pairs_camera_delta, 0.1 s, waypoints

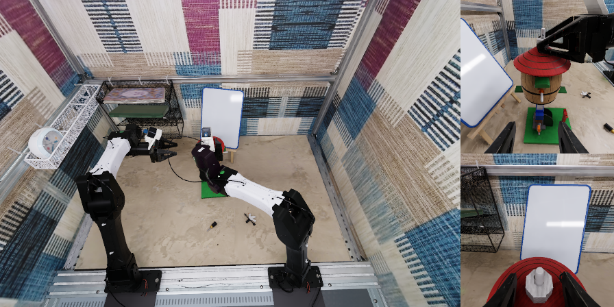R -86 -50 820, -6 -66 75, 100 -6 3, 45. L -238 -19 854, 99 1 17, 10 79 -61, 45. Camera 902, -1 -62 -78

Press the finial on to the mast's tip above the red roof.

R: position x=+1 y=+0 z=-3 rotation rx=-0.3 ry=-0.3 rz=-0.2 | L: position x=+0 y=+0 z=-1 rotation rx=-0.1 ry=+0.0 rz=+0.0 grip=+1
